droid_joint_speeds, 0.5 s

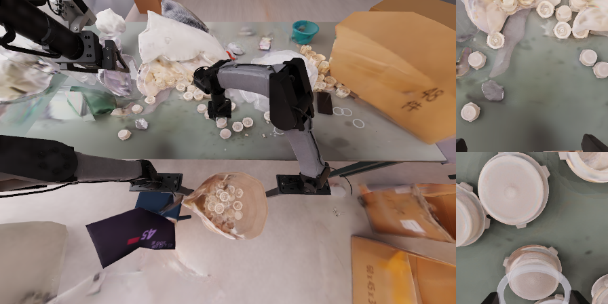R joints 50 135 116 -67 5 50, 313 44 46, 10 -1 -100, 0 -100 1, 55. L joints 13 76 98 -83 7 11, 276 356 320, 49 0 -87, 0 -100 0, 92. Camera -90 0 565, 39 1 -92, 2 -100 -1

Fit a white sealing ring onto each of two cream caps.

[0.00, 0.00, -0.01, 0.01, 0.00, 0.00, 0.47, 0.00, 0.00, 0.00, 0.00, 0.00, 0.00, 0.00]
